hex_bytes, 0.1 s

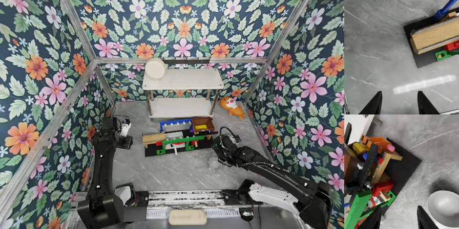R 260 753 365, -6 78 63, 60 53 -60, 49. L -248 705 371, 10 91 41, 98 -2 -20, 49. Camera 908, 0 78 63, 100 0 0

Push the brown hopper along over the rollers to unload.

7F781B80B8007FC8197A8800800800800800800792
